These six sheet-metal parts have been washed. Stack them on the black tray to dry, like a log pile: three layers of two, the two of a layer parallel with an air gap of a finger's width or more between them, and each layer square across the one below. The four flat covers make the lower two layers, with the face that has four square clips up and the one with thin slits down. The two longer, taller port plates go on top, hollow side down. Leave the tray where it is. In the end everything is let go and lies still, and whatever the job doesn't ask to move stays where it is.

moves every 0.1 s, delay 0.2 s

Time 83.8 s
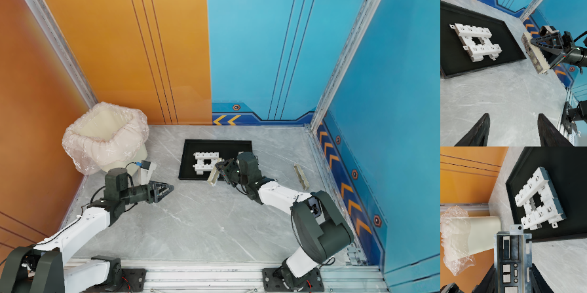C550 R498685378434542562538590479035 L457683355583535544554431453053

R480466510513497521490 L529468535493497475500
R481467508513497520504 L526468530493498475500
R483468506513498519500 L524469525492499476500
R486469504512498516490 L517471517497500482500
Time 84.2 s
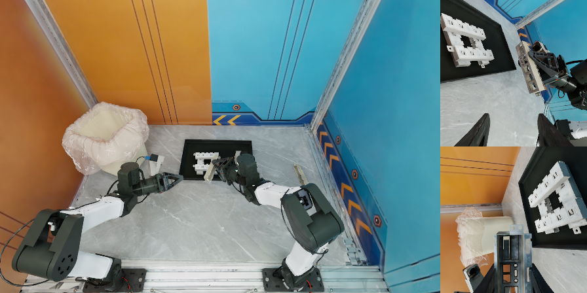C550 R495684381429530564525595483035 L466682364587524543539414469053

R487469503512497515490 L515472514496501483500
R488469503511497514504 L514474512495502484500
R489472502510497513500 L513479510496502486500
R490474501510498512490 L512482508495502486500
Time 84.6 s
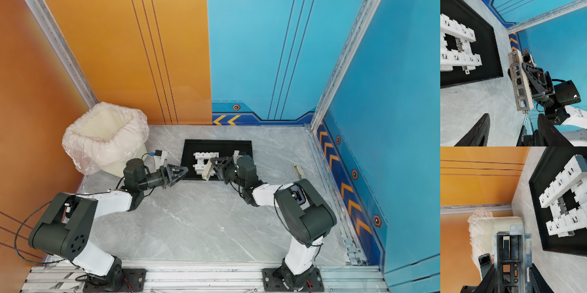C550 R493682383427520565516598487035 L470679370590515541525405481053

R491475500509498511490 L511482506495503487500
R491476500509498510504 L511481507495503487500
R492477499509498509500 L509482505498503490500
R492478499509498508490 L509483504497503490500
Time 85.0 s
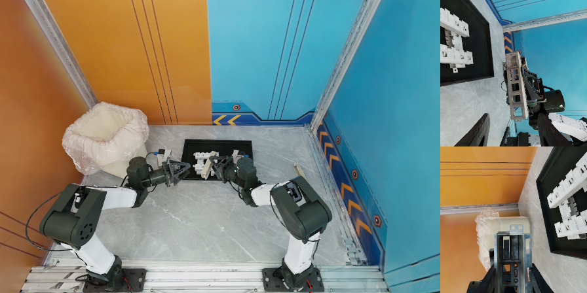C550 R492681384426515565510599489035 L472679372592510539514401493053

R492479499508498508490 L509484504494503489500
R492479499508498508504 L509485504494503489500
R493480499507498507500 L507486502497503492500
R495482499507498506490 L506486500501502494500
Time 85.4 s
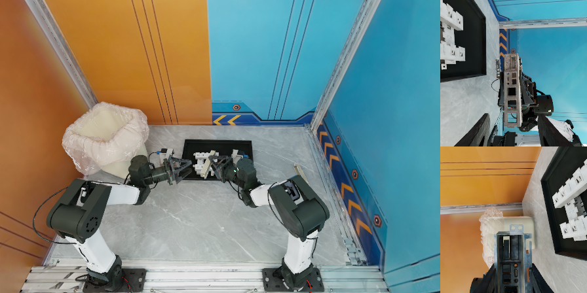C550 R491680384425511565506599491035 L474678374593506536506400503053

R496483499506498505490 L504485499504501496500
R496485499506498504504 L504487500506501497500
R497487499505499503500 L504489500506500498500
R497490500504499502490 L504489500507500498500
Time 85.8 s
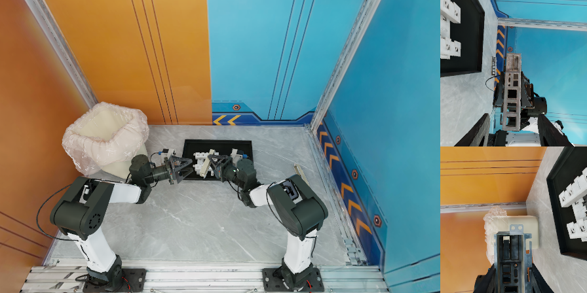C550 R490678384424507565503600494035 L475677374594505534502400508053

R498494500 L503491500506500498500
R499497501501500501504 L501493501504499499500
R500498501 L500496502
R500499502500500500490 L500498502
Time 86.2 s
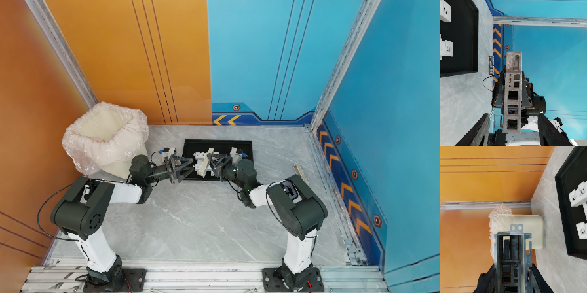C550 R490676383423503564502600497035 L476675374594502534501400503053

L500499501
R500499501500500500504
hold
R500499501500501500490
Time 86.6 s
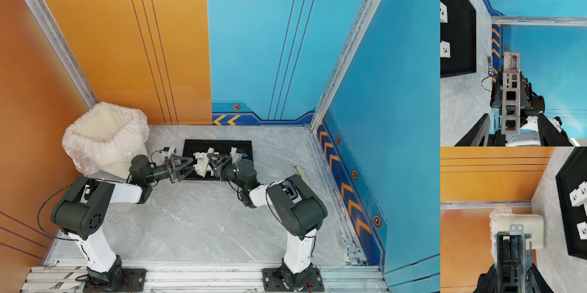C550 R489676383423503564501600497035 L476674374594501534500400502053

hold
R500500501500500500504
hold
R500501500499500500490
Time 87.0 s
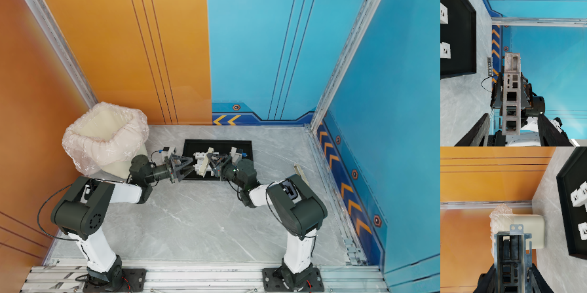C550 R489676383423503564501600497035 L476674374594501534500400502053

hold
R501502500499500499504
R500501500 L509501501501501500500
R500502500499500499490 L517502503
